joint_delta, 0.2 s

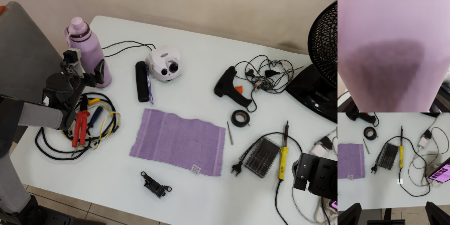R joints -14 77 98 -85 -5 -11, 273 -358 295, 43 -1 -90, -2 -100 0, 92. L joints 2 115 48 66 -1 -1, 523 335 140, 100 5 -3, 5 -100 0, 92. Camera 83 -87 772, 45 13 -89, 28 -96 0

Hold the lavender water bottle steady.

L501502515481507500500
